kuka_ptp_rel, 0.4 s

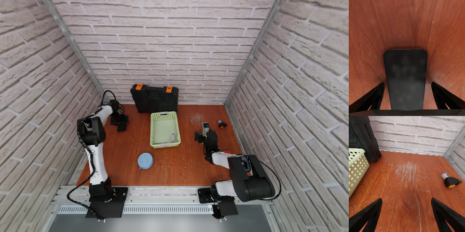R joints 3 84 20 40 6 -2, 375 -272 98, 91 2 -41, 5 -100 7, 91. L joints 9 137 113 -55 0 -2, 499 381 14, 16 2 -99, 18 -98 1, 91. Camera -48 -61 800, 63 0 -78, 0 -100 1

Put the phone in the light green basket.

R: GRIP(58.2)
L: PTP_REL {A1 -0.04, A2 0.25, A3 0.48, A4 -0.49, A5 -0.30, A6 0.21}
L: GRIP(48.9)
